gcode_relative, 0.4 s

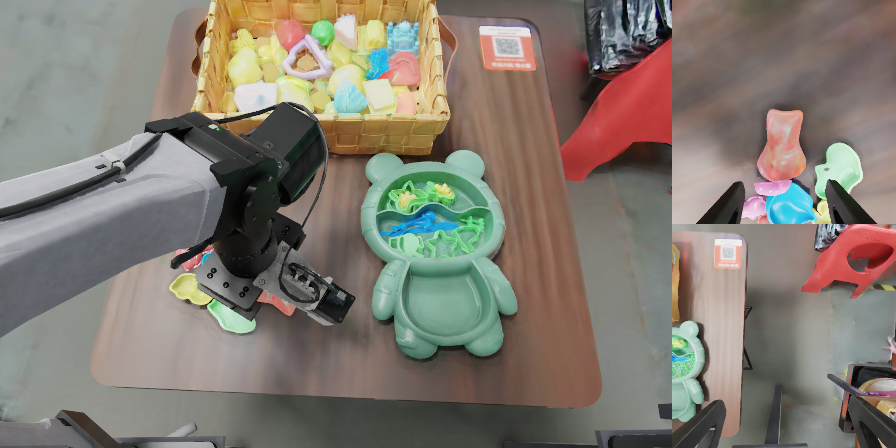R 276 -359 311, 48 -1 -88, -1 -100 1, 92. L 206 168 42, -2 1 -100, -86 51 2, 60. Camera 39 81 573, 41 0 -91, -1 -100 0

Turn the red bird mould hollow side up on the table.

T2 G91 G1 X0.0 Y-0.1 Z-18.1 A0.0 B0.0 C0.0 S57.8
